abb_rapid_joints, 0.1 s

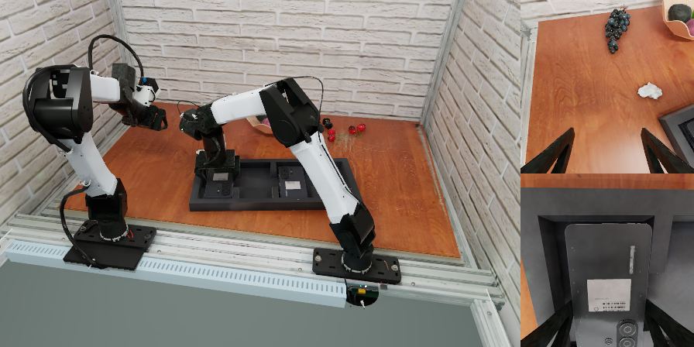R joints 62 129 103 -58 12 50, 250 88 38, 23 0 -97, 18 -98 4, 78. L joints 9 75 48 -21 14 15, 357 321 144, 68 -13 -72, -18 -98 0, 77. Camera -601 -174 701, 80 13 -59, 16 -99 0
T_ROB_R: MoveAbsJ [61.6,128.6,103.3,-57.5,11.7,50.3], vmax, fine, tool0;
T_ROB_R: g_MoveTo 78.3;
T_ROB_L: MoveAbsJ [9.1,75.2,48.0,-21.1,13.5,14.6], vmax, fine, tool0;
T_ROB_L: g_MoveTo 76.7;

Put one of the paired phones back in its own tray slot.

T_ROB_R: MoveAbsJ [60.7,127.9,110.8,-65.3,11.8,49.9], vmax, fine, tool0;
T_ROB_R: g_MoveTo 36.7;
T_ROB_L: g_MoveTo 77.2;
